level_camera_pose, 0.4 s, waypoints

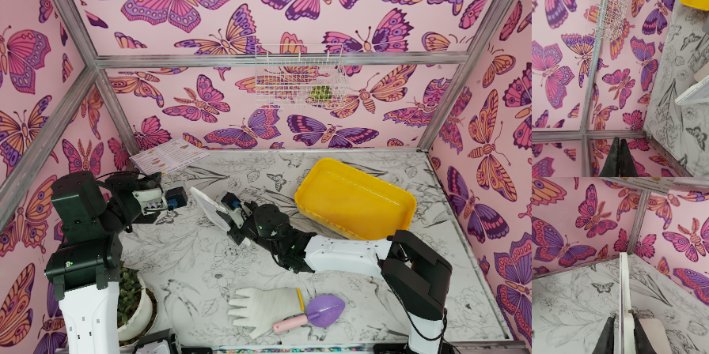R -115 687 433, -78 18 60, 58 -16 80, 12. L -228 504 397, 29 31 91, 22 90 -38, 0. Camera 911, 0 79 62, 100 0 0
R471672358422518560558484580012 L443626349529531591522590462000

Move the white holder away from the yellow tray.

R475671358418515555557525578000 L443626349529530591521591463000
